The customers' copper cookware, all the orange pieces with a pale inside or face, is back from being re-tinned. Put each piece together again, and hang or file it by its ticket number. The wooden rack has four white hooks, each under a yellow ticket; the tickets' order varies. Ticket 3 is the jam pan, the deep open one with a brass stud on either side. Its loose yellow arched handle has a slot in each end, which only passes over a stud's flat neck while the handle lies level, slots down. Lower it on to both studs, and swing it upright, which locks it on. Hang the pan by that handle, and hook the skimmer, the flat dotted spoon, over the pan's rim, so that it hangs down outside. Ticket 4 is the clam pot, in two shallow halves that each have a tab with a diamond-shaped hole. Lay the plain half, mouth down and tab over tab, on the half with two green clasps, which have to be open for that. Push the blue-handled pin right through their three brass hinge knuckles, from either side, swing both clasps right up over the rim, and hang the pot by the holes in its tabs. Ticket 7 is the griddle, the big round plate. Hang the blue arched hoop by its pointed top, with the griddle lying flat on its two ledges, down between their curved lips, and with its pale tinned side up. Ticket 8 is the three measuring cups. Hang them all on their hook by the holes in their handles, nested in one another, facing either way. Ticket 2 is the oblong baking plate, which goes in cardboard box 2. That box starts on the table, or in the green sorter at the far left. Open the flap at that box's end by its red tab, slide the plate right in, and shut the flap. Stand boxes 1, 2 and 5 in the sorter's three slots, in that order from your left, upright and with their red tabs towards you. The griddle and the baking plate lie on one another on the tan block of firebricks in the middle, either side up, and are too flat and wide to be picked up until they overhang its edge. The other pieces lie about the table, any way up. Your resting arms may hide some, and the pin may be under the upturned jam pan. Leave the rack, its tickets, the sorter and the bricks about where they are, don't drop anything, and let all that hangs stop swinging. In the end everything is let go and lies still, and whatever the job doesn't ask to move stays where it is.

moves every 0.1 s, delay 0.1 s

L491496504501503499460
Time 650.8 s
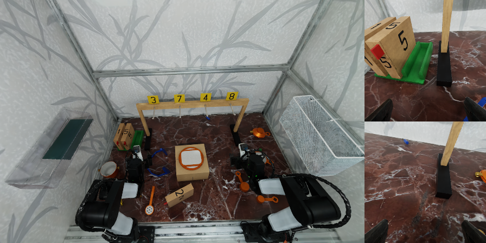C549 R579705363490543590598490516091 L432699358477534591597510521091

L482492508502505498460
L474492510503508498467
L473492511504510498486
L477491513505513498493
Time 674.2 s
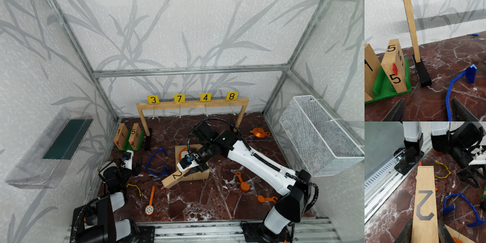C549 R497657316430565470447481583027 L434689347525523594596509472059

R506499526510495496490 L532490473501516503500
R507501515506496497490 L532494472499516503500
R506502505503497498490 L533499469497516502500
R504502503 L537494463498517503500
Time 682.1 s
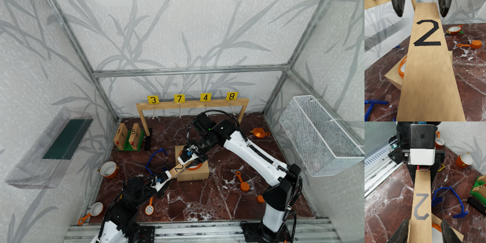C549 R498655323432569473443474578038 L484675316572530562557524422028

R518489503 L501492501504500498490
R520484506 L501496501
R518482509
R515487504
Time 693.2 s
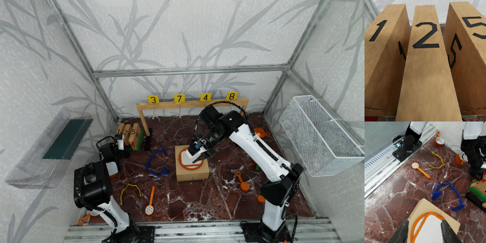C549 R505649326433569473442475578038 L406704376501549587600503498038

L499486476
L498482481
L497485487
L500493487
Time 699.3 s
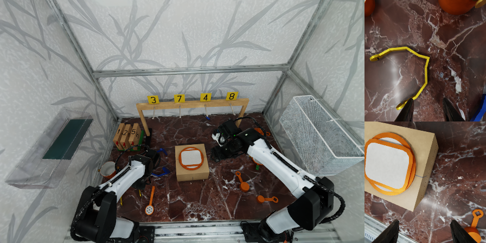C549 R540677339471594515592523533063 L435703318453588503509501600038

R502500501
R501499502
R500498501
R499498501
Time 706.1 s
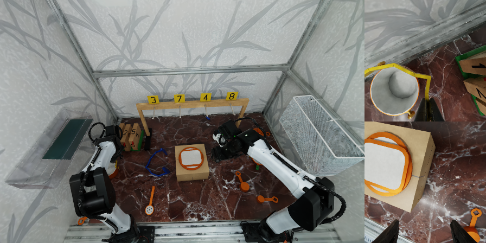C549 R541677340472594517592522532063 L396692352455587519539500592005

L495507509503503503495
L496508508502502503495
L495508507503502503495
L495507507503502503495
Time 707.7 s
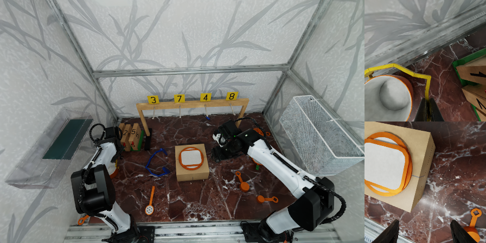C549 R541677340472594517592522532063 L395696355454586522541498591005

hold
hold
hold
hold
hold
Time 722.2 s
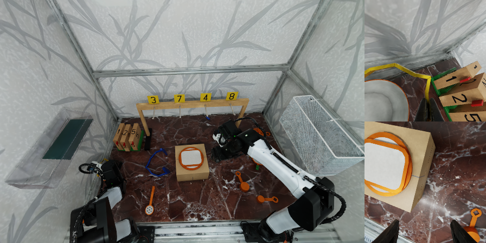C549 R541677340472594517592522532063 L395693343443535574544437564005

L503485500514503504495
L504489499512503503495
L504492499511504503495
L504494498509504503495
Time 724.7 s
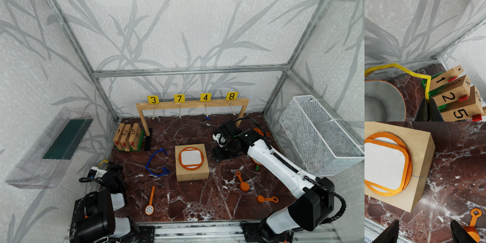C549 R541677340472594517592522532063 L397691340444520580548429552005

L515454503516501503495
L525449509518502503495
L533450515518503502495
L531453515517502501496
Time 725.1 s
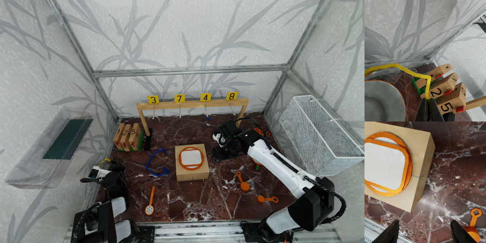C549 R541677340472594517592522532063 L405684342449513585553427543005

L527453515517500500495
L526447516519499499496
L526441518521499499496
L527440518522499498496
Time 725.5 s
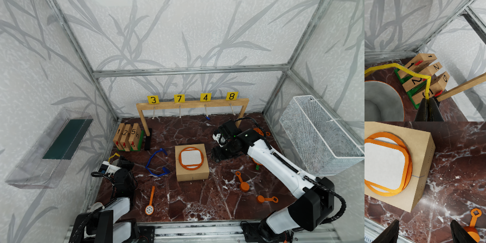C549 R541677340472594517592522532063 L417680346454510588556426537005

L527441517521499498496
L529443516521500497496
L529444516521500497496
L530445516521500496496
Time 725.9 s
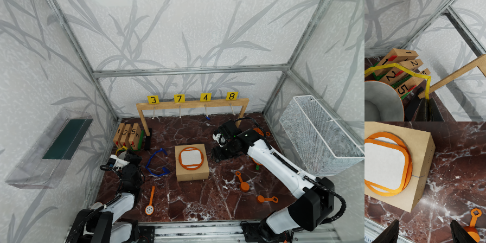C549 R541677340472594517592522532063 L429672352459503591558424528005

L531443516521500496496
L531442515522501496496
L531442514522501495496
L532444514521501495496
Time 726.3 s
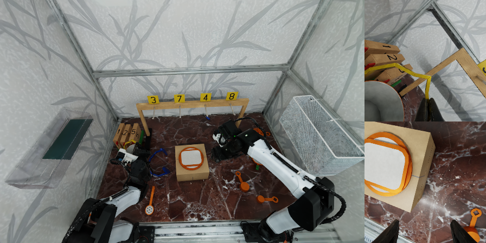C549 R541677340472594517592522532063 L440665357464496593559422519005

L533444514521502495496
L534444513521502494496
L533445512520502494496
L523452508518501494496
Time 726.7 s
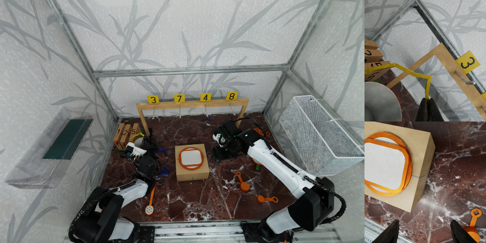C549 R541677340472594517592522532063 L452657363468488594560420510005

L520455506517501494496
L517459505516501494496
L518460506515502494496
L514463503514502494496
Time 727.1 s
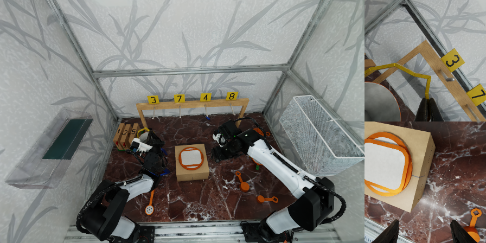C549 R541677340472594517592522532063 L459653366470482594560420504005

L512465502513502494496
L511468502513501495496
L513469502512501495496
L512470502512502494496
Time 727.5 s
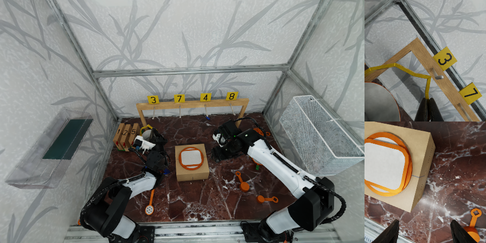C549 R541677340472594517592522532063 L462651367471480594560420502005

L510469501513502494496
L509469501513501494496
L510470501512502494496
L510470500512502494496
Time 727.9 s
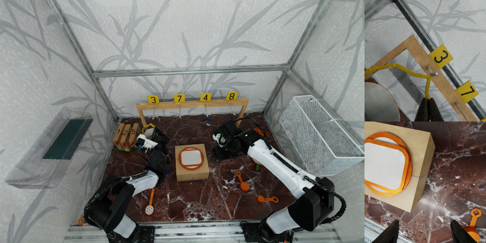C549 R541677340472594517592522532063 L465650368472479594560420500005

L506470499512501494496
L504472499511501494496
L503474499511501494496
L503474498510501494496
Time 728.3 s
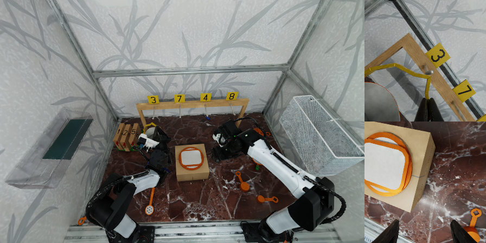C549 R541677340472594517592522532063 L466649369473478594560420498005

L503474498510501494496
L503474498510501494496
L502477498510501495496
L501484498507501496496
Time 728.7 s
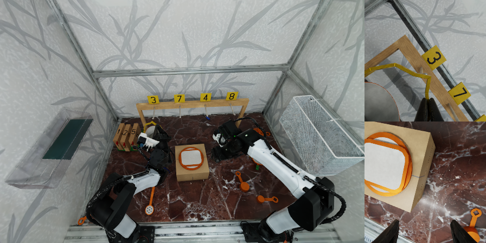C549 R541677340472594517592522532063 L466644369472474592557418494005

L500492498504501498496
L500496499
L501498500
hold
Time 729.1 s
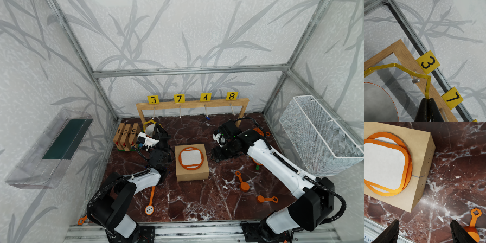C549 R541677340472594517592522532063 L466642368471471591556417491005

hold
hold
hold
hold
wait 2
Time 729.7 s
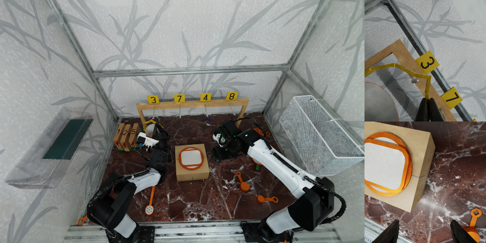C549 R541677340472594517592522532063 L466642368472471591556417490005

hold
hold
hold
L501498510499499500496
L502496521
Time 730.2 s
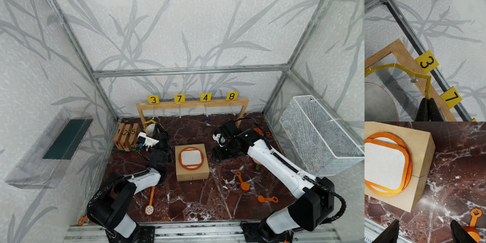C549 R541677340472594517592522532063 L467642369472470591556418490005

L502498529
L499506532
L497513531496499501496
L498515530496500501496
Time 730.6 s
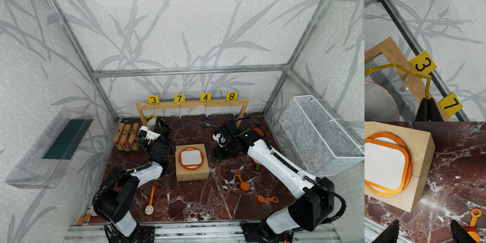C549 R541677340472594517592522532063 L467640378472470591555417490005

L498513529
L498511526
L497509520
L498508516
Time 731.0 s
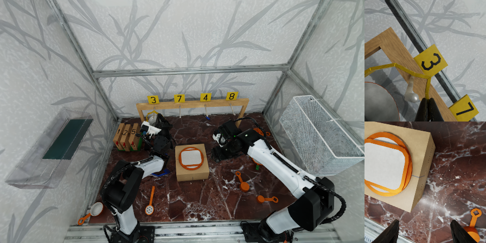C549 R541677340472594517592522532063 L467643386472472592556418491005

L497507513
L496506512
L496507511
L496506510
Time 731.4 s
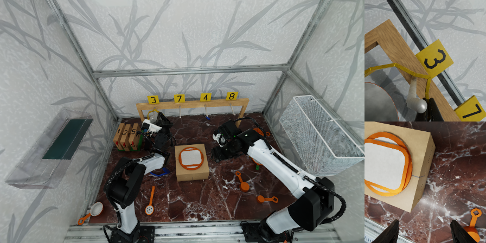C549 R541677340472594517592522532063 L467645390473472592556418491005

L496507508
L495509507
L495509505
L496508504
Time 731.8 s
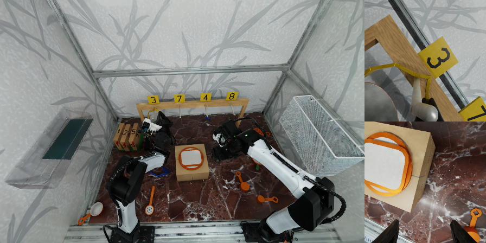C549 R541677340472594517592522532063 L467646392473472592556418492005

L497506502
L498506501
L498506501
L498506501
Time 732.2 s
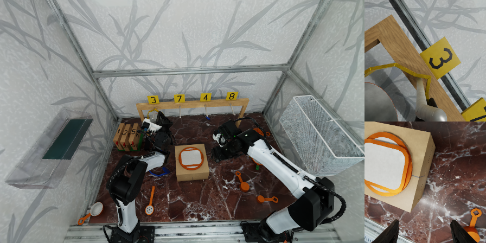C549 R541677340472594517592522532063 L467646392472472592556418491005

L498506501
L499505501
L499504501
L500504501
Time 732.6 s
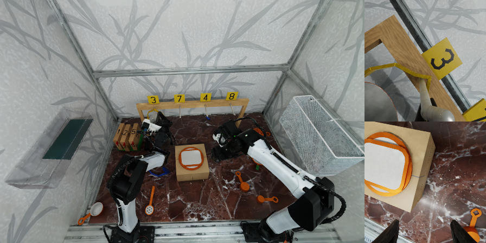C549 R541677340472594517592522532063 L466647392472471592555417491005

L500504500
L500504500
L501503500
L501503500
L501503500
L500503500
L500503500
L500503500
L500503500
L500503500
L500503500499499500516
L500503500499499500516
L499503501499499500512
L499503501
L499503501
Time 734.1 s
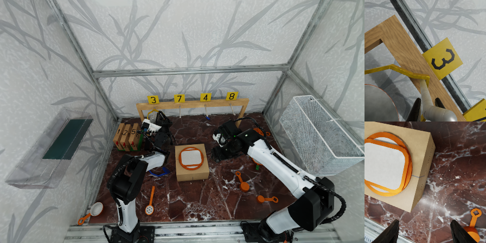C549 R541677340472594517592522532063 L466647392472471592555417491019

L499502500
L501502491
L503502484
L504501478
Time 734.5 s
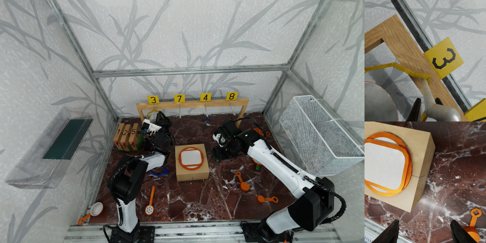C549 R541677340472594517592522532063 L467649391472473592556417493019

L503494481
L499487482504499499500
L497485484505499498500
L498489484504499498500
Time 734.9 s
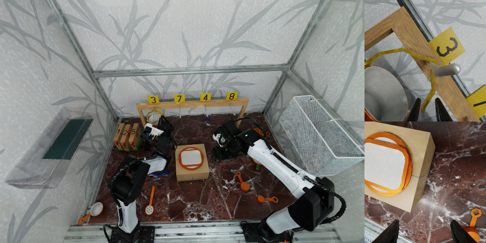C549 R541677340472594517592522532063 L469652388473474593556418494019

L500489485503499499500
L500489485503499499500
L499489485504499499500
L498489485504499498500
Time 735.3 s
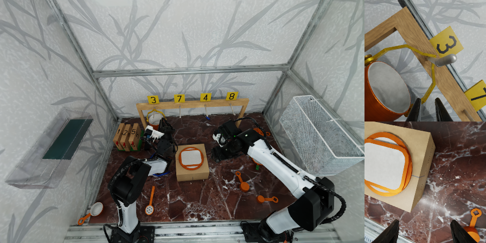C549 R541677340472594517592522532063 L470654385473474593556418494019

L498488488503499498500
L497487490503499499500
L496486492503498499500
L496486493503499499500
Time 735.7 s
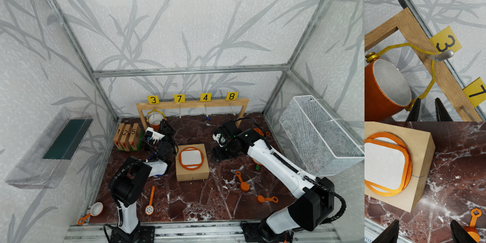C549 R541677340472594517592522532063 L470654384473474593556418493019

L496486493503499499500
L497486493503499499500
L497488494
L499493496
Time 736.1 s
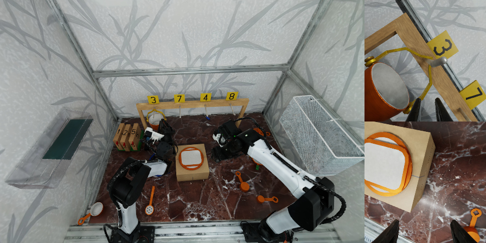C549 R541677340472594517592522532063 L470651382472472592555417491019

hold
L500502500
L500502501
hold
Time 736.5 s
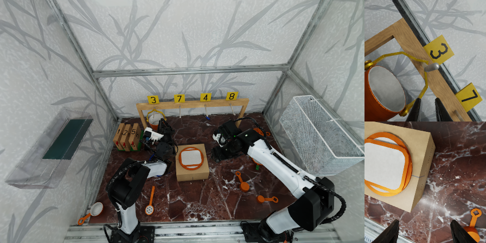C549 R541677340472594517592522532063 L469650382472471592555417491019

hold
L500505495496502502524
L499509490492504504524
L500512485489506506513
L504513484488508506500
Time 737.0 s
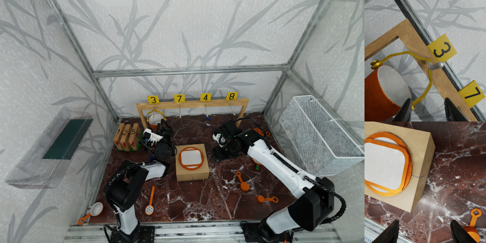C549 R541677340472594517592522532063 L468652378473476593558419495043

L505520481485510507500
L506527478481512509500
L503530475479513510500
L501530474478513510500
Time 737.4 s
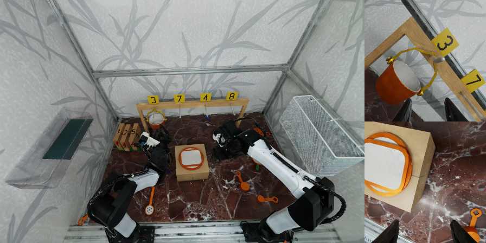C549 R541677340472594517592522532063 L467655369483488598564423502043

L500533473476513511500
L500537472474514512500
L500540471473514513500
L497542470472513513500
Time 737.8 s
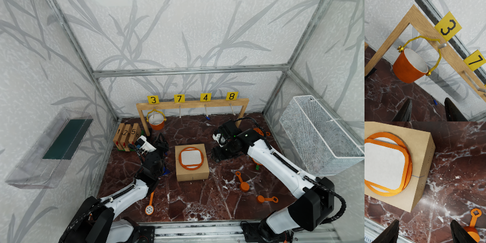C549 R541677340472594517592522532063 L466659359496504600571430506043

L496544468471512514500
L495545467471512514500
L494546465471512515500
L492546464471512515500
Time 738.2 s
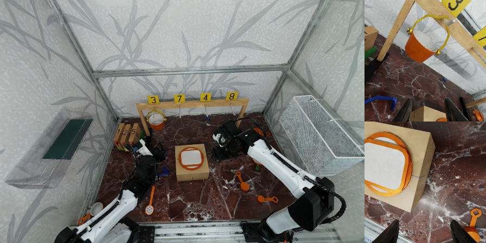C549 R541677340472594517592522532063 L465665349506526596579440511043

L492543462471512515500
L492539462472512515500
L493533462473512514500
L492528462474512513500
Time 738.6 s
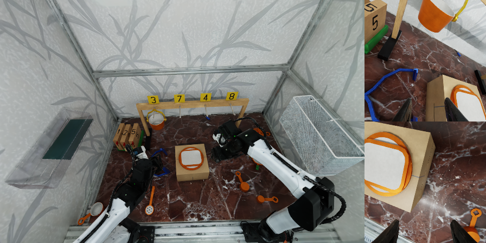C549 R541677340472594517592522532063 L463675338512550585588454514043

L492526461475512513500
L491526461475512513500
L491526460475512513500
L490525460475511513500
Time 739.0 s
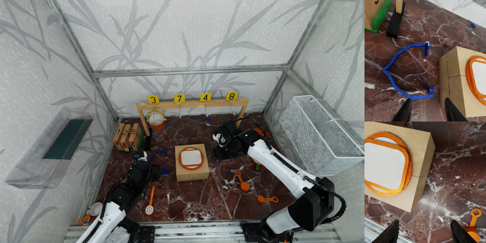C549 R541677340472594517592522532063 L461682327515570570594468512043

L491524459476511513500
L491523459476512512500
L491523460476512512500
L491523460476512512500
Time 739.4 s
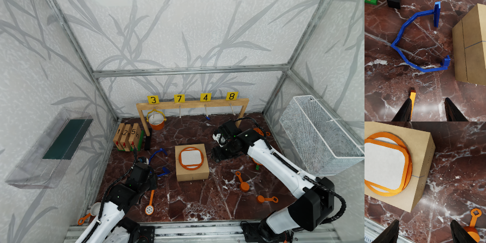C549 R541677340472594517592522532063 L459689315513585551598481506043

L492521462478511512500
L492518465480509511500
L494513470483508509500
L495507480488505506500
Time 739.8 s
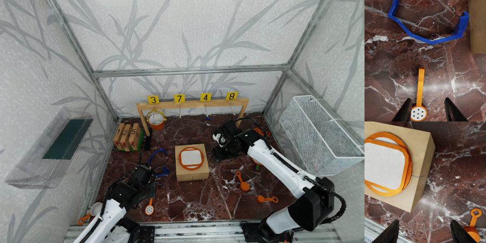C549 R541677340472594517592522532063 L457695306508594532600492498043

L495506484490504505500
L496506487491503505500
L497507487491503505500
L497507487491503504500
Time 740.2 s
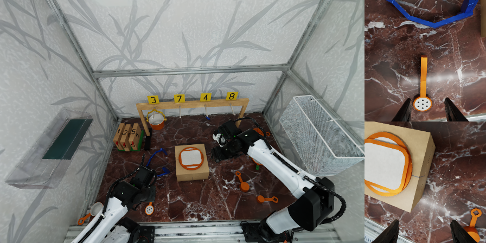C549 R541677340472594517592522532063 L456697302506597525600495494043

L496506488492502504500
L496507487492502504500
L496508487491502505500
L496508487491501504500
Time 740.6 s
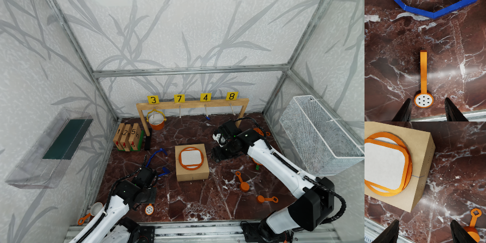C549 R541677340472594517592522532063 L456698301504598521600497491043

L495507489493500504500
L496504491494500503500
L496504491495500503500
L496504492495499503500
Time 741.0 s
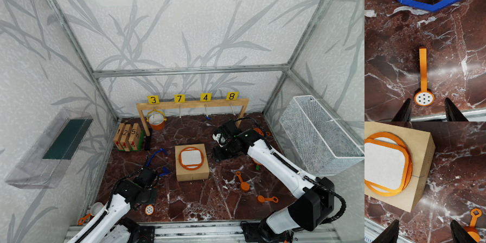C549 R541677340472594517592522532063 L456699300504598519600498490043

L496503493495499503500
L496503494496499502500
L497501496
L498500498
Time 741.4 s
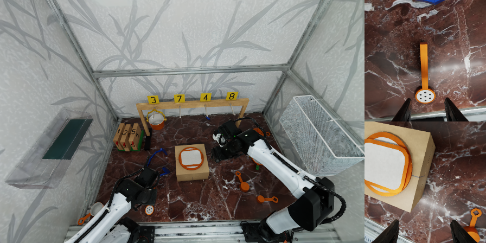C549 R541677340472594517592522532063 L456700298502599515600500490043

hold
hold
hold
hold
